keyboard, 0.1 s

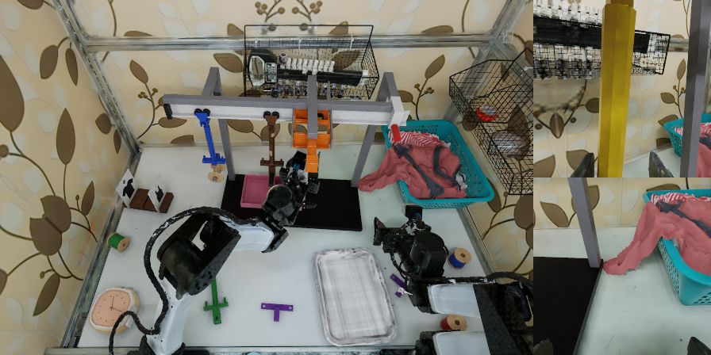R 340 775 457, -2 29 96, 100 4 1, 94. L 102 614 568, 41 -25 88, 91 2 -41, 38. Camera 881, -2 78 62, 100 2 0

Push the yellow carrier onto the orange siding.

L> f1 s3 z30
